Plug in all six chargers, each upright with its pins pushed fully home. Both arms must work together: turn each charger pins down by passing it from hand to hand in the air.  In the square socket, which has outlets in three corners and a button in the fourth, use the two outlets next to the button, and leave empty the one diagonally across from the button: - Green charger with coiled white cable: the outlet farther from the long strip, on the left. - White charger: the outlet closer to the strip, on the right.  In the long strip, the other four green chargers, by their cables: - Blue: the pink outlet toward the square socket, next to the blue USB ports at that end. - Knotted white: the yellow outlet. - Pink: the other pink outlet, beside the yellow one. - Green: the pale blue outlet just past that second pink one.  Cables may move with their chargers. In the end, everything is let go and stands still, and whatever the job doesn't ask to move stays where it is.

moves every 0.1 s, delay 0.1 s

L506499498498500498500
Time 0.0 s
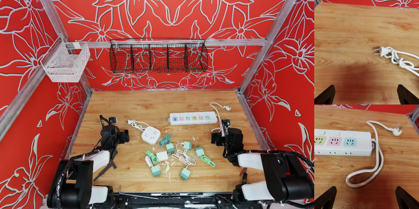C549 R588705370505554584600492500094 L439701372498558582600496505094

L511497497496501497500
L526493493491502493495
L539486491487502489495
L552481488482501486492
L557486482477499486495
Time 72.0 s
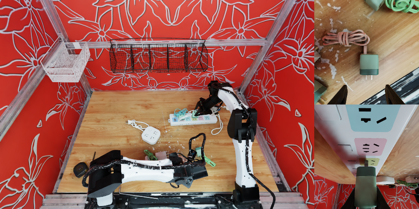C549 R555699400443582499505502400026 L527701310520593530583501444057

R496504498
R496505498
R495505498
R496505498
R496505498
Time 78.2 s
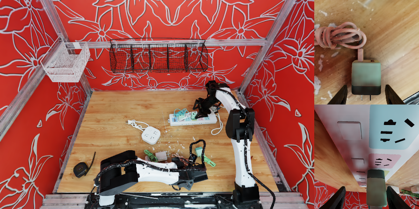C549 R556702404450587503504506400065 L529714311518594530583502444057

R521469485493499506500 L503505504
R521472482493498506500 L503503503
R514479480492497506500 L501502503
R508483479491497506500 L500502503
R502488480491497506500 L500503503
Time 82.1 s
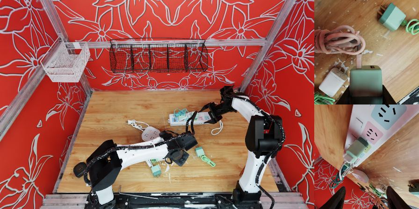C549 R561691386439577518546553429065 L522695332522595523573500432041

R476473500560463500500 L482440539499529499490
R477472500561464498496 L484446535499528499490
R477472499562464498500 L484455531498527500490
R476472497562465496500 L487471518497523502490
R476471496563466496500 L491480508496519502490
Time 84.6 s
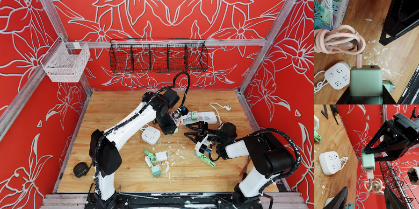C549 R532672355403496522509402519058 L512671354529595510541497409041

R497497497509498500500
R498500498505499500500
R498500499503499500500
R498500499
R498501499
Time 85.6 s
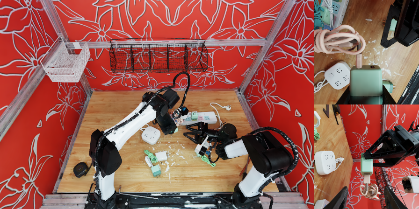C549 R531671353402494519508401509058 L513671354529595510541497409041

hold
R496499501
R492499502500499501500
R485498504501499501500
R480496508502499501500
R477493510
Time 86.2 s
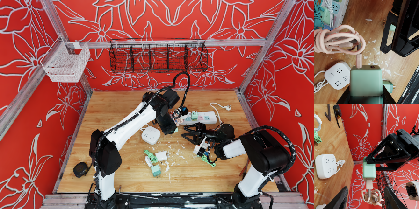C549 R528672352401494516508401509058 L513671354529595510541497409041

R477493512
R479497512500503501500
R482499513499504500500
R487500512498504500500
R491499511499504500500
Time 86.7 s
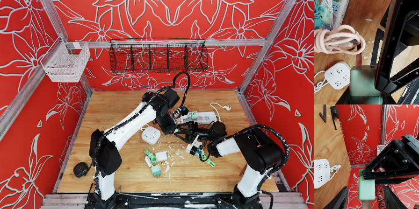C549 R518670353401492513508401506058 L513671354529595510541497409041

R495499510499504500500
R498500509499504500500
R499499508499503500500
R500499508
R500499507
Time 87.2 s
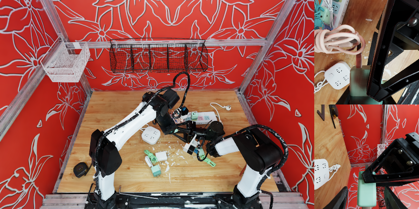C549 R517670354401492514509401506058 L513671354529595510541497409041

R500499507
R500499506
R500499504
R500500503
hold
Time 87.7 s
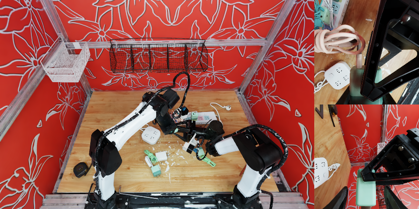C549 R517670356402493516509401507058 L513671354529595510541497409041

hold
hold
hold
R501500500500500500460
R501500500500500500460
R501500500500500500461
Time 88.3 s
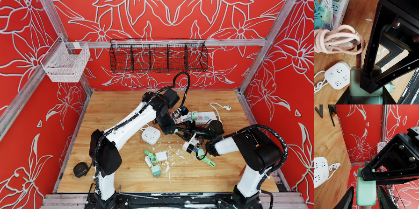C549 R516670356402493516509401507033 L513671354529595510541497409041

R500499499500500500474
R500499499500500500475
R500500499500500500475
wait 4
L500500500501500500517
L500500500501500500517
L500500501500500500516
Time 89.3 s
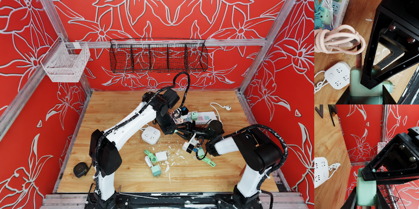C549 R516670356402493516508401507026 L513671354529595510541497409049

hold
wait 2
L498495498
L496490497
L492478495
L488469493
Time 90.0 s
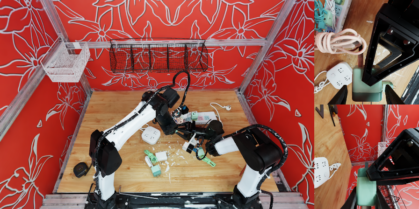C549 R517671356402493516508401508026 L513669354530595511541498409057

R500495504497501500490 L484462491500501500500
R500492509493501500490 L481462490499500500500
R501485521483503500490 L481474490498501501500
R501476532474504500490 L484481490498501501500
R503469543464507500490 L489493491497502502500
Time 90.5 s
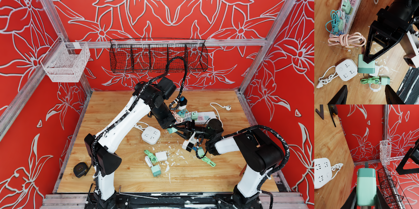C549 R516670358402495518508402516026 L509653354533593516542500409057

R505469548455509500490 L492499492497502501500
R507475549448510500490 L495499495
R509481547444510501490 L496500496
R512485545442512502490 L496500496
R515486542441513502490 L497500496
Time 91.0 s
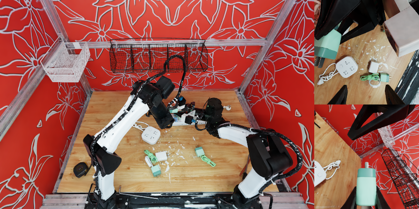C549 R518656377405504530514419557026 L508652353532594514542500409057

R516489539440514504490 L497500496
R518493538439514505490 L498500496
R520503536437516505490 L499501497
R521509534436517506490 L499502499
R523511528437519507490 L500502500
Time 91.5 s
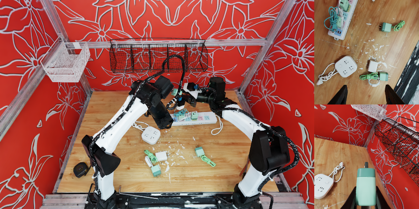C549 R524646394411521540532467589026 L507651351533594513541499409057

R525511523438520508490
R527513519439522508490
R528515517440523509490
R529520512440524510490
R530524508441525510490
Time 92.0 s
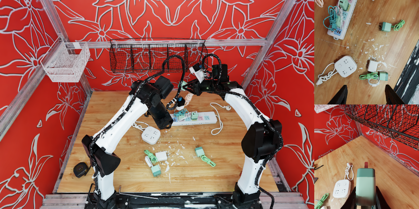C549 R534646406420541544557528577026 L507652351532594513541498409057

R531528503441527510490
R531529499442528510490
R531531494444529510490
R531533491445530510490
R531536488446531510490
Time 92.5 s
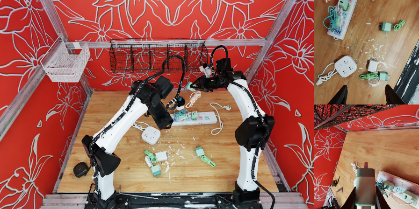C549 R547654411430560539570568522026 L507652351532594513541498409057

R531537486447532509490
R530539482448533509490
R530540480449533508490
R529541476449534507490
R528541476451534507490
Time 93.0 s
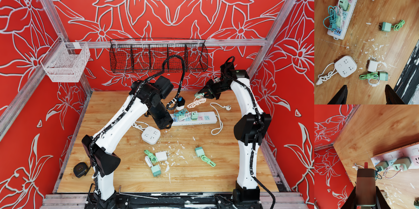C549 R559667408438574526559566453026 L507652351532594513541498409057

R527541472451535506490
R526541469452536505490
R522543469453534504490
R519543470455532503490
R508537480465525503490
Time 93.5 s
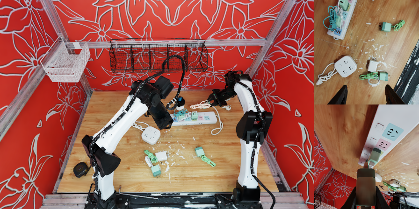C549 R571681401444582511526530408026 L507652351532594513541498409057

R500534486471520503490
R490529494480513503490
R485525500486508503490
R485518502490504503490
R484513501493502503490
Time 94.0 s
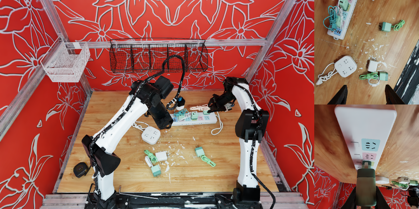C549 R572692400446584503506507400026 L507652351532594513541498409057

R488506498494501503490
R491501494495501503490
R493501493495501503490
R493501493495500503490
R493501492494500503490
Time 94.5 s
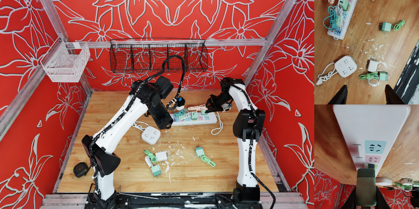C549 R570694402446584503505507400026 L507652351532594513541498409057

R493501491494500503490
R493501492494500503490
R494501494496500503490
R495500496497500503490
R497499498
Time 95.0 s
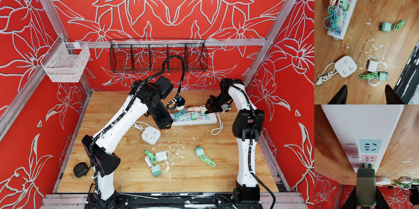C549 R569695400445584500505503400026 L507652351532594513541498409057

R498499499
hold
hold
hold
hold
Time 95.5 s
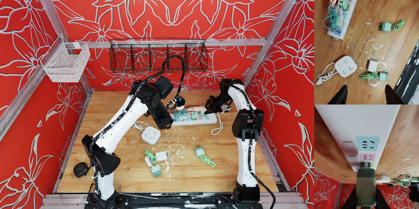C549 R569695400443582498505502400026 L507652351532594513541498409057

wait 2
R500501501
R500502501
R499505501
R498508501
R497511501
R496513500
R497509500
R497508500
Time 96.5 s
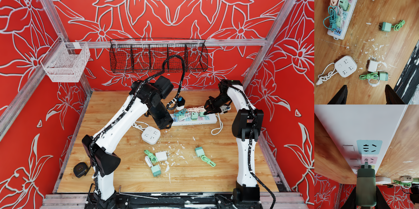C549 R568697400443582499505502400026 L507652351532594513541498409057

R498508500
R498507499
R499505499
R499502499
R499502499
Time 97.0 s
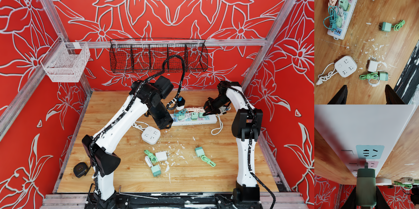C549 R567699400443582499505501400026 L507652352532594513541498409057

R500503499
R500502499
R501502499
R501502499
R501502499
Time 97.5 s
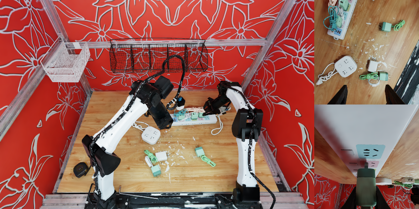C549 R567699400442582499505502400026 L507652352532594513541498409057

R501502499
R501502499
R501502499
R501502499
R501502499
R501502499
R501503498
R501504498
R500504498
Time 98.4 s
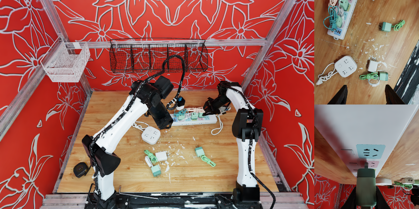C549 R567700400443582500505503400026 L507652352532594513541498409057

R499504498
R499504498
R498504498
R497504498
R497504497
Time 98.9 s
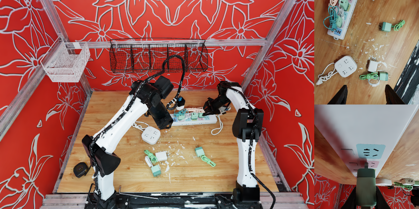C549 R567700400443582500505504400026 L507652352532594513541498409057

R496504497
R496505497
R495504497
R494505497
R494505497
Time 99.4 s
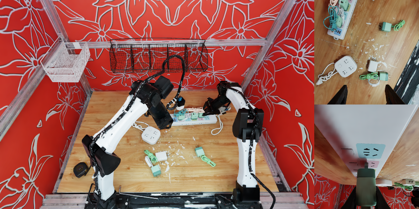C549 R567700400444583501505504400026 L507652352532594513541498409057

R494505497
R494505497
R495505497
R495505497
R496505497
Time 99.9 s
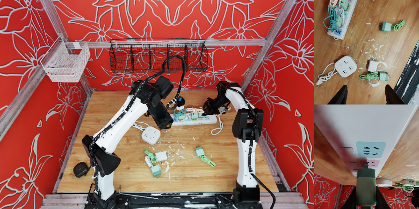C549 R566700400444583501505504400026 L507652352532594513541498409057

R497505497
hold
R499498499
R499498499
R498498500
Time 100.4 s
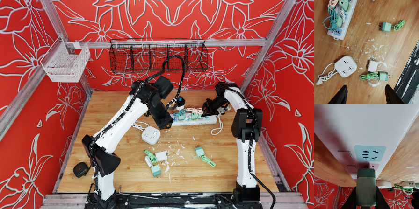C549 R565701400445584500506503400026 L507652352532594513541498409057

R499497500
R499496500
R499496500
R499496500
R499496501
R499496501
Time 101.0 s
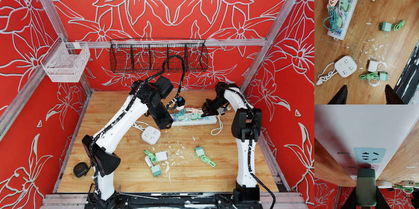C549 R565702399445583499505502400026 L507652352532594513541498409057

R499496501
R500497501
R500497501
R500498501
R500498501
